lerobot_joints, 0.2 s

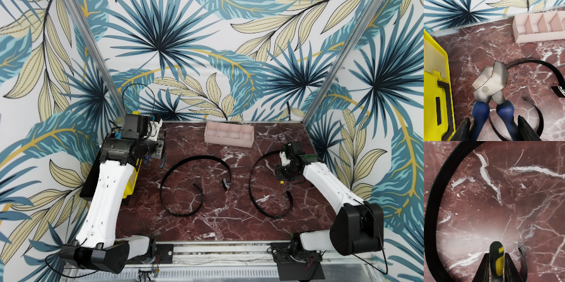R joints 5 80 59 -51 3 8, 299 -285 107, 28 -3 -96, -6 -100 1, 15. L joints -7 75 93 -67 3 5, 322 256 313, 63 -13 -77, -23 -97 -3, 51. Camera -103 68 891, 61 -3 -79, -1 -100 2
{"right_j1.pos": 4.8, "right_j2.pos": 80.2, "right_j3.pos": 59.1, "right_j4.pos": -51.1, "right_j5.pos": 3.4, "right_j6.pos": 8.0, "right_grip.pos": 16, "left_j1.pos": -7.1, "left_j2.pos": 74.7, "left_j3.pos": 92.7, "left_j4.pos": -67.2, "left_j5.pos": 2.9, "left_j6.pos": 5.1, "left_grip.pos": 55}

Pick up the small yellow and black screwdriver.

{"right_j1.pos": 4.8, "right_j2.pos": 80.2, "right_j3.pos": 59.1, "right_j4.pos": -51.1, "right_j5.pos": 3.4, "right_j6.pos": 8.0, "right_grip.pos": 9, "left_j1.pos": -1.1, "left_j2.pos": 69.2, "left_j3.pos": 98.0, "left_j4.pos": -73.7, "left_j5.pos": 6.3, "left_j6.pos": 7.4, "left_grip.pos": 48}
